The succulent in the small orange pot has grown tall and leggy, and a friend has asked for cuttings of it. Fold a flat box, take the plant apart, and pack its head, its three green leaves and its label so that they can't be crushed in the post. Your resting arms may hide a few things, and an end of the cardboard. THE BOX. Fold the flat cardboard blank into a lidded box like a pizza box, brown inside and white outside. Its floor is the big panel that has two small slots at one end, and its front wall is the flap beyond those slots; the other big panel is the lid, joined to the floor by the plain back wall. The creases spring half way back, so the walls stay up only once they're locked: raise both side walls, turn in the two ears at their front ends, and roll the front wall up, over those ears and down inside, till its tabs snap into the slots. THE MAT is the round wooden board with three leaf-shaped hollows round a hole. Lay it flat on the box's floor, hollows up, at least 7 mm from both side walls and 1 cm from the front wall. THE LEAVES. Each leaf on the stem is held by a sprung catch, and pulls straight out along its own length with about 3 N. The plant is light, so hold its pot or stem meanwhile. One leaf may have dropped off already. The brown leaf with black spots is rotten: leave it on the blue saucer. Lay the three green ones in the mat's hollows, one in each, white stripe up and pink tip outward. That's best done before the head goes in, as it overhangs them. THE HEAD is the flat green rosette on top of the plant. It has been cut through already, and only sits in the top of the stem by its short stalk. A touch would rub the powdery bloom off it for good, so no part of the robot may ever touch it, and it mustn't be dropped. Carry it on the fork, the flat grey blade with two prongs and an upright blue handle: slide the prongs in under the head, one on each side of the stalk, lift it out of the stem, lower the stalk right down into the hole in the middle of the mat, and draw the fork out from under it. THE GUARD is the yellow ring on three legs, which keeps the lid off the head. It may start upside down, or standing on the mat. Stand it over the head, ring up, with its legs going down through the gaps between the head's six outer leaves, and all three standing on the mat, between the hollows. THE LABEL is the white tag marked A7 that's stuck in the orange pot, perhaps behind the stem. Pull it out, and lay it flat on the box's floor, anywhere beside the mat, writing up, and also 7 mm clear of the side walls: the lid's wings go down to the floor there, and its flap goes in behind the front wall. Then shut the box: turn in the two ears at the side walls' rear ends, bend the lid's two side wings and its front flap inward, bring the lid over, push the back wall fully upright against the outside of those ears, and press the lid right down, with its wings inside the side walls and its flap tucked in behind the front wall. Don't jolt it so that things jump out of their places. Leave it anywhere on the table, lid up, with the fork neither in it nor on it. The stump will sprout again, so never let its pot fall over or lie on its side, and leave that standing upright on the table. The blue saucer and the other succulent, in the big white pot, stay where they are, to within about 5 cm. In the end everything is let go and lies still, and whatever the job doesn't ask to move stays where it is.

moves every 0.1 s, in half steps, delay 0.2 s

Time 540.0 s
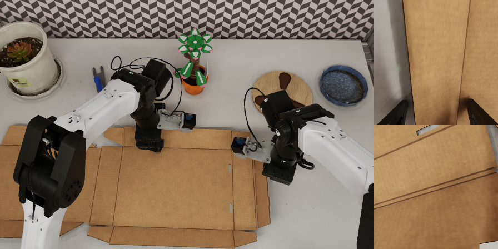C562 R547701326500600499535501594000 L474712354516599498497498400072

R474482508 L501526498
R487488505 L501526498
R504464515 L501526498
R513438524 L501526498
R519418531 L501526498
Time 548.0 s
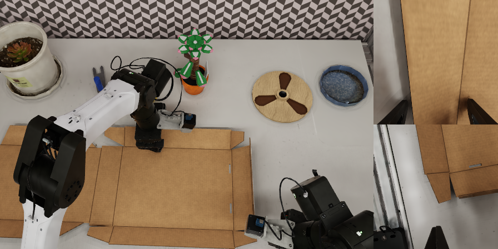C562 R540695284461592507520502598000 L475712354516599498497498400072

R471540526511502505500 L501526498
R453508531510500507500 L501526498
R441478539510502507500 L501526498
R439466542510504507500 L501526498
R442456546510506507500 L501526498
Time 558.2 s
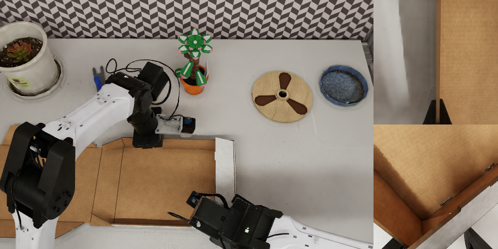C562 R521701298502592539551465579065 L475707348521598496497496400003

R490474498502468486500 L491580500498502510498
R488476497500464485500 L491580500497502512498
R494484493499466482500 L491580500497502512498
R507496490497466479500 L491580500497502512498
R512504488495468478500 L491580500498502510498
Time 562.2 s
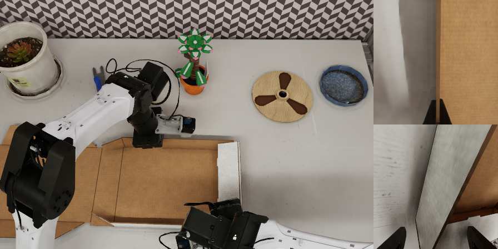C562 R519703298504591542475461588072 L475707348521598496497496400003

R506502496 L491580500498502510498
R508502497496494494500 L491580500498502510498
R512502499494486489500 L491580500498502510498
R513502500491478485505 L491580500498502510498
R516502499489474482505 L491580500498502510498
R514502502489472482505 L491580500498502510498
R514502504489472480500 L491580500497502512498
R515504507491470481500 L491580500497502512498
R516504509491470481500 L491580500498500510498
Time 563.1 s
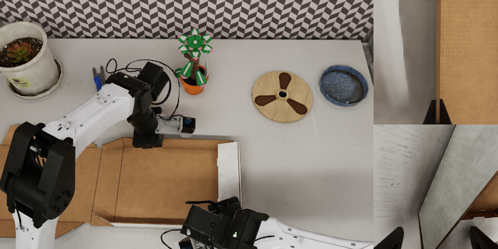C562 R520703297506592538462467586078 L475707348521598496497496400003

R516506509491470481500 L491580500498502510498
R516506509491470481500 L491580500498502510498
R516508509492470479506 L491580500498502510498
R517508510490470478506 L491580500498502510498
R517508510490470478506 L491580500498502510498
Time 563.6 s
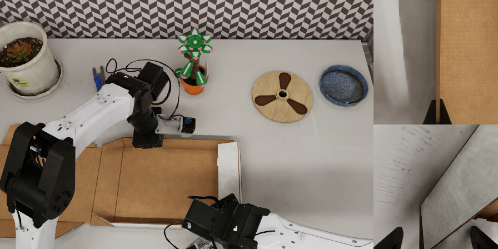C562 R522702297509593535446475580080 L475707348521598496497496400003

R516508514492470479500 L491580500497502512498
R512510512495478482500 L491580500498502510498
R510510511497486488500 L491580500498500510498
R509510515495482487496 L491580500498502510498
R509510519492474483500 L491580500497502512498
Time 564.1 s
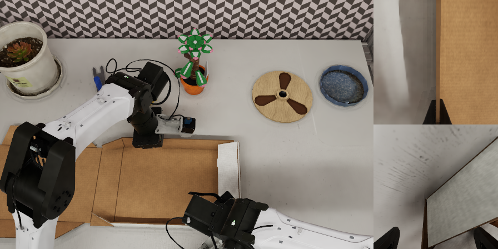C562 R523702297513594532433485573087 L475707348521598496497496400003

R509512524488468479493 L491580500498502510498
R511512525487464476495 L491580500498500510498
R512508527488462477492 L491580500498500510498
R509498528490460478494 L491580500497502512498
R504492530491460481492 L491580500497502512498
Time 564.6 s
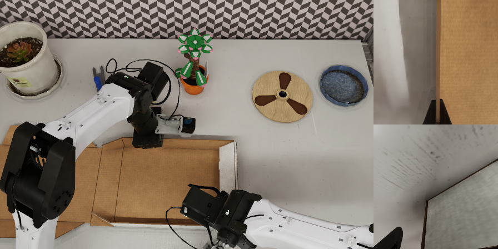C562 R524705299517595526423496564079 L475707348521598496497496400003

R501490531493460481495 L491580500498502510498
R500494533493458481493 L491580500498502510498
R502494534493458481495 L491580500498502510498
R501494531496468485500 L491580500497502512498
R501494527501478489500 L491580500497502512498
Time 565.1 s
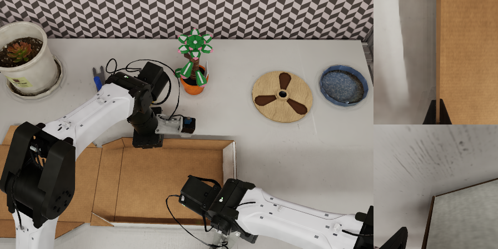C562 R525705301522595520412510547067 L475707348521598496497496400003

R501492527497478483500 L491580500498502510498
R500492529490474474500 L491580500497502512498
R501494531483470464500 L491580500498502510498
R504494530481468460500 L491580500498502510498
R506490531481466460494 L491580500497502512498
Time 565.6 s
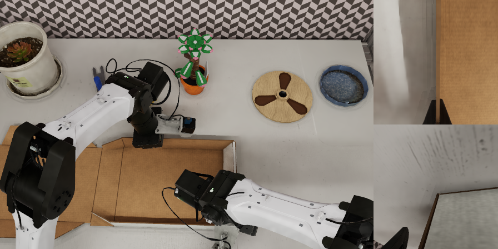C562 R525706302530594515409523534066 L475707348521598496497496400003

R507488532481464460494 L491580500497502512498
R509486528487472470500 L491580500498500510498
R513486525496478480500 L491580500498502510498
R509488524502484490494 L491580500497502512498
R506492525503488493494 L491580500498502510498
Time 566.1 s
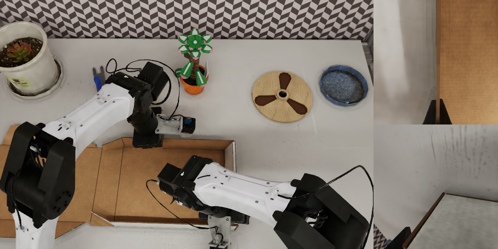C562 R524707304547588505412546516061 L475707348521598496497496400003

R504494526505488494488 L491580500497500512498
R502496525505490494488 L491580500497502512498
R499498526507490494488 L491580500498502510498
R502498525505490494488 L491580500497502512498
R504496524505490494488 L489580499497502512498
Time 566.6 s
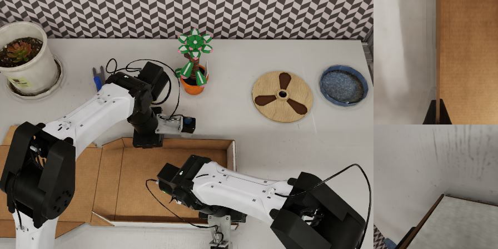C562 R524707304547588505413546514044 L475707348521598496497496400003

R503496523507492494488 L489580499497502512498
R503496523509494495488 L489580499497502512498
R503498523509496495488 L489580499497502512498
R500500524511498496488 L490580498497502512498
R500498524510498498494 L488580497497502512498
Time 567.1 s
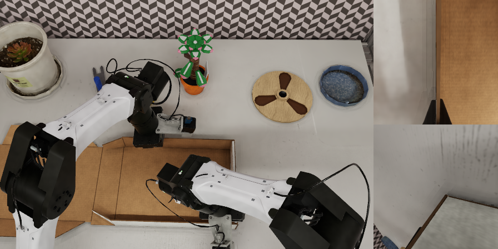C562 R525707304549587505413548510029 L476707348521598496497497400003

R500500524510498498494 L488580497497502512498
R500500524511498496494 L488580497495502511498
R501500518511498496514 L488580497497502512498
R500500513510498498505 L488580497495502511498
R499500506510498498520 L488580497495502511498
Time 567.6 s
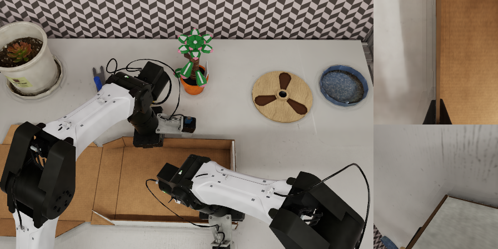C562 R525707304549587505413548509031 L476707348521598496497497400003

R494498499510496502514 L488580497495502511498
R477470496507496503510 L488580497495502511498
R457446498506496507500 L488580497495502511498
R444424498506500511500 L488580497495502511498
R435414497505504513500 L488580497495500511498
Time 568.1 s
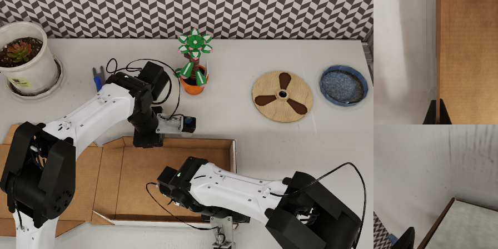C562 R526706304553584506416552512052 L476707349521598496497497400003

R455434497502518519500 L488580497495500511498
R472454498501530522500 L488580497495502511498
R484474501501538527500 L488580497495502511498
R483476508502544534500 L488580497495500511498
R476474513506544540500 L488580497495500511498
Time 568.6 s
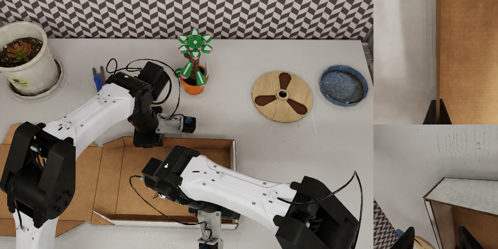C562 R520695303550587503415548520052 L476707349521598496497497400003

R471470515509544544500 L488580497495500511498
R467470516512544545500 L488580497495502511498
R466474517512544547500 L488580497495502511498
R465480519512544547500 L488580497495502511498
R465482519512544545500 L488580497495500511498
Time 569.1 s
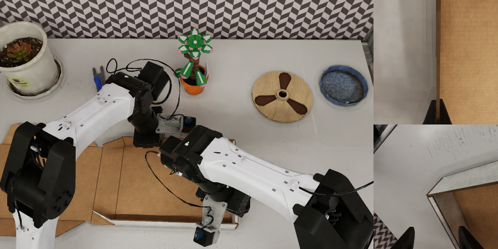C562 R522693304538592489420539545052 L476707349521598496497497400003

R461480522514546546500 L488580497495500511498
R461478524516546547500 L488580497495500511498
R459476527515546549500 L488580497495500511498
R458476529515546549500 L488580497495500511498
R457476531516544547500 L488580497495502511498
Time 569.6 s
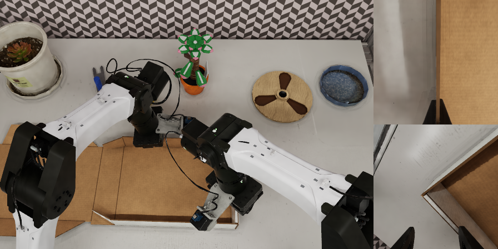C562 R523691305519596481433527569052 L476707349521598496497497400003

R457476531518544548500 L488580497495502511498
R456472533518544548500 L488580497495500511498
R456470535520546549500 L488580497495500511498
R454468538520546549500 L488580497495500511498
R456468539520546549500 L488578497495500511498
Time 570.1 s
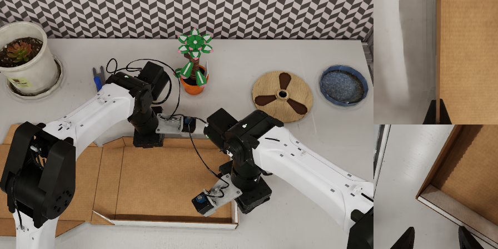C562 R524690306499598480454517587052 L476707349521598496497497400003

R455466541521546549500 L488580497495500511498
R456464544522544548500 L488580497495500511498
R454464543523530541500 L488580497495502511498
R455466541522516534500 L488580497495502511498
R456470539522506528500 L488580497495500511498
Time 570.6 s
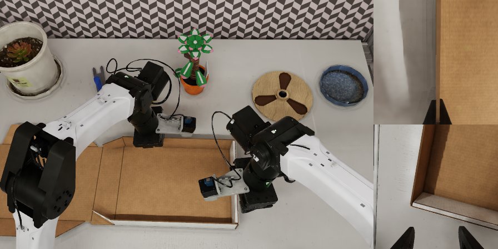C562 R524689307480597485481511598052 L476707349521598496497497400003

R460472535522502523500 L488580497495500511498
R463472534521500523500 L488580497495502511498
R465470533521498523500 L488580497495502511498
R469472530520498520500 L488580497495502511498
R475478526518496515500 L488580497495500511498
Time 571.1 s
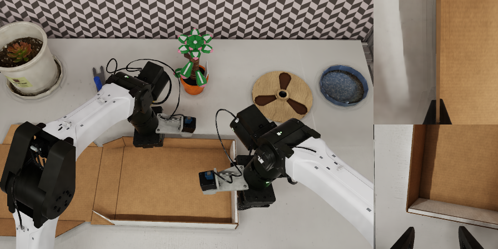C562 R522688308473596489487508599052 L476707349521598496497497400003

R482488520513496510500 L488580497495500511498
R489494515506498505500 L488580497495500511498
R493498510 L488580497495502511498
R498498505 L488580497495502511498
L488580497495500511498
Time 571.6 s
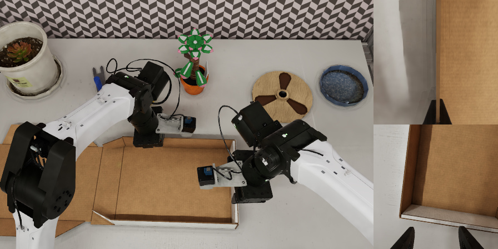C562 R519686311466594495487500599052 L476707349521598496497497400003

L488580497495500511498
L488580497495502511498
L488580497495500511498
R501504498 L488580497495500511498
R502504496 L488580497495500511498
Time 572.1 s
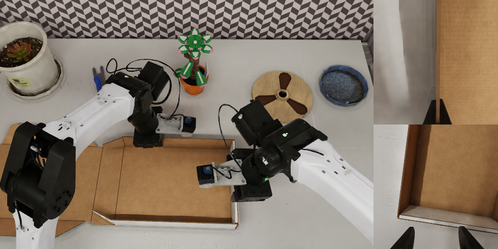C562 R519685312466594496486499599052 L476707349521598496497497400003

R501504498 L488580497495502511498
R507498510501506503500 L492550499497500507498
R512490523502512505500 L496520500498500504498
R513484530503516508500 L499494502500500500498
R515476540505520513500 L514496502
R513472543508524517500 L529496504
R513468548509526519500 L539498500
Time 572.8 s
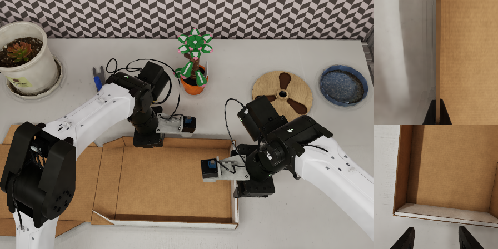C562 R521684315464593498491499600052 L476707349521598497497497400003

R513462550510528522500 L545502494
R512456551510530522500 L544502491
R511452553512530523500 L542502495
R510450555513530524500 L527502495
R510452555513530524500 L513504495
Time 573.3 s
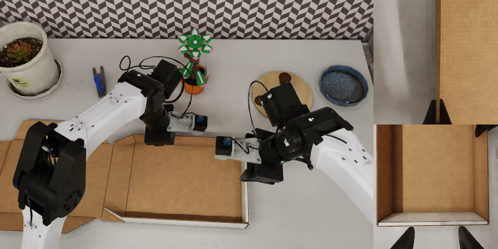C562 R526681324457590507507496600052 L484706350522597497494499400003

R510450555513530524500 L500504496498496504515
R512450556513530524500 L497504497498496504515
R511448558513530524500 L497504497498496504529
R513448559513530525500 L499506497499496502518
R509450552513526524500 L498474499501498503510
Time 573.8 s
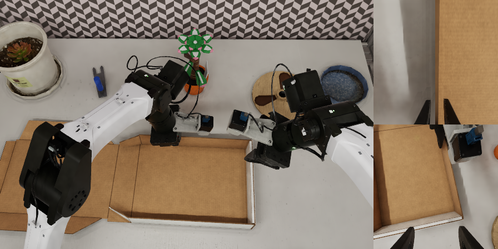C562 R530676333450584519526494596052 L486706349522597497495498400020

R507454547512524521500 L500446500
R505458542511522518500 L500418500
R500464533510516516500 L499430497
R504464535511516514500 L492430490
R506462536511518514500 L490426484496500505500
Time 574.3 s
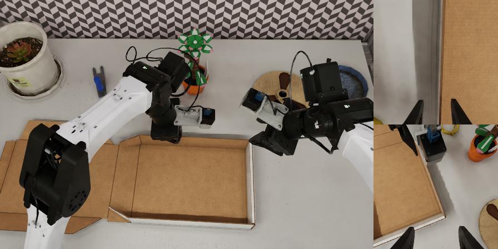C562 R533671341445578529540494591052 L487698351523597498496499400033

R508460541510520516500 L490408489
R506464536511516514500 L492430490
R507462543510520516500 L474456490497488497500
R511460549511524518500 L458476492496476489500
R517454560512528521500 L449470501503466479505
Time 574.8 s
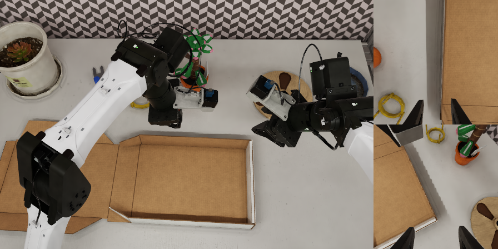C562 R535668346444574536549494587052 L488681352525597502497503400033

R518452566514530522500 L450436523518460466505
R518452567513532524500 L458418538528458458505
R518454567513532524500 L468420542531458457500
R518456567512532523500 L473432540528460458500
R519454568513532524500 L472438542525460459500
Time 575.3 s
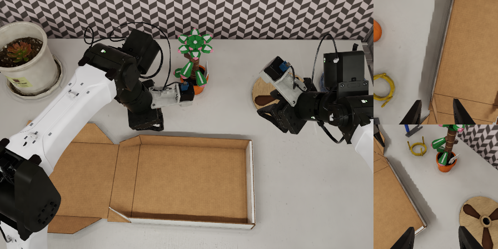C562 R539663354444567549563496578052 L476678351533594506518500402039

R513460554512524517500 L468438541525460459505
R509468539510516511500 L466432542526458457505
R504474526510510507500 L466428542528460458506
R503480521509508504500 L466424542531460457500
R503484517507506503500 L468428541529462460500
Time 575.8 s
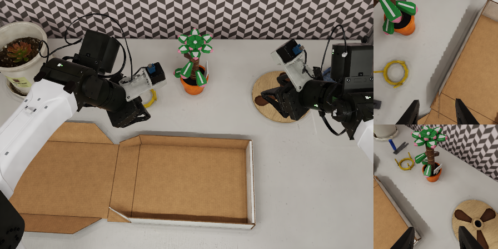C562 R541659361445561557572500569052 L468672355546585526544503410045

R504486515507506503500 L472432538527466464500
R505488513505504502500 L477436536526472468500
R504492511506504501500 L487448529522480477500
R504496506 L487452523520484480505
L487454518521486483505
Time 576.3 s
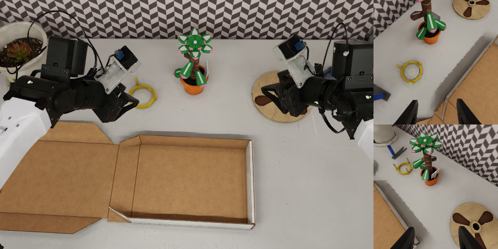C562 R541657363445558560574500567052 L461666359553573544564501423047

L484454517521486483500
R500504496 L482452516520486485500
R500504496 L484452517520486485500
R500504496 L484454517520486485500
R500504496 L485460513519488487500
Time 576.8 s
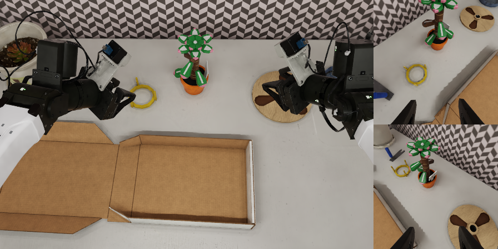C562 R542656364446557562575498567052 L459663361553567551570498429052

R500504496 L488462512518492490500
R500504496 L491462509517496492500
R500504496 L494464508516498494500
R500502496 L495466506515498496500
L495466506515498496500
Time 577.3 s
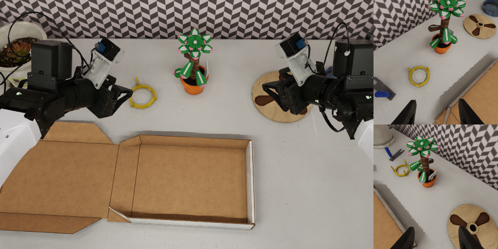C562 R542657364446557562575499566052 L457662362553564555574497433052

L495466506515498496500
L495470506514498498500
L496482505510500498500
L498494504
L499504502
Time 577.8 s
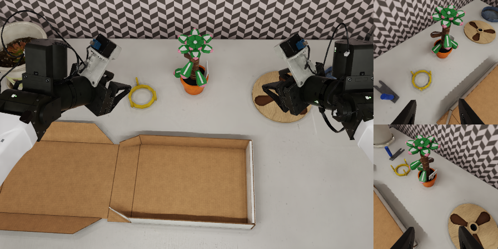C562 R542657364446558561575499566052 L457658363554560559574499433052

L500506500
L501506498
L501506498
L500504500
hold
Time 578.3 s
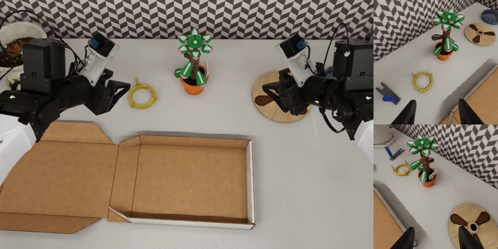C562 R542657364446558562575499566052 L457657363554558560574500433052

hold
R517520516490506493500
R533540533480512486500
R534540535480512486500
R545552547476514485500
R550564545472516480500
R543552541477514483500
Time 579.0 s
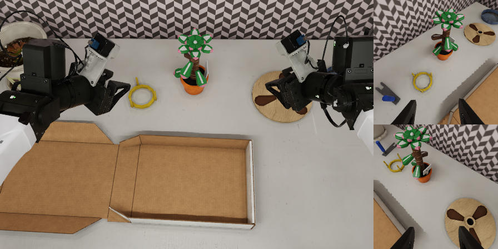C562 R545660367451564559578500563052 L457657363554559560574500433052

R544558542473514481500
R550562540472516480500
R542550539477514483500
R549562538473516481500
R550568536470516480500
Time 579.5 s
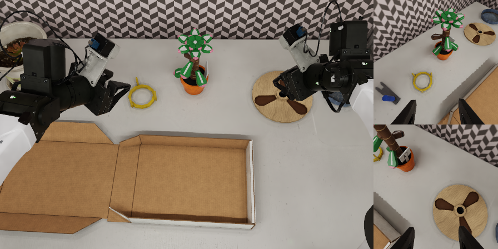C562 R553669375464576553583501555052 L457657363554559560574500433052

R543558535475514482500
R540572533474514484500
R533580528474512486500
R530580536477512487500
R523564526483510490500
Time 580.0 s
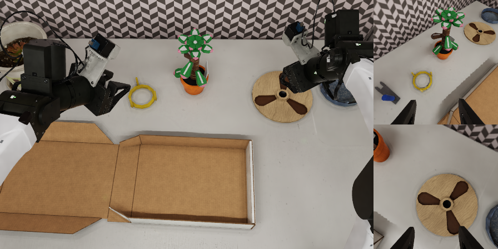C562 R560678382476586545587499549052 L457658363554559560574499433052

R515560516487508494500
R506550516491506496500
R502548521495506498500
R500550524496504498500
R500546524
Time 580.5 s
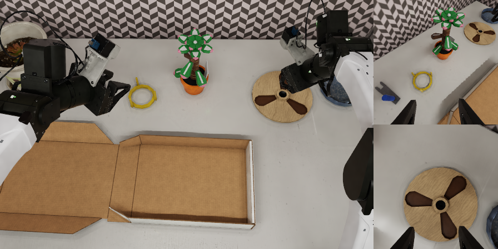C562 R562687385481590539589499546052 L457657363554559560574499433052

R501542522
R499540522
R498544519
R496546518
R495544515496504500500
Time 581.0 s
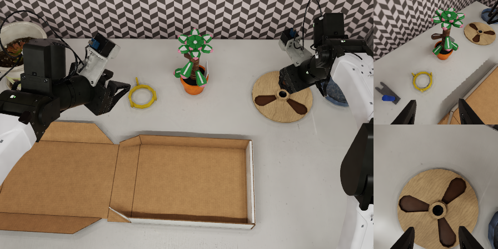C562 R563691387482590539589498545052 L457657363554559560574499433052

R497540512
R495532511
R496530509
R495530506
R495530506
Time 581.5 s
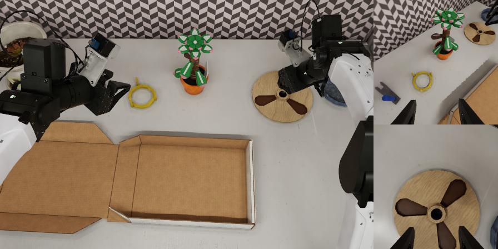C562 R563693389483590539590498544052 L457657363554559560574499433052

R495526506
R496516505
R498500505
R499490506
R499488506
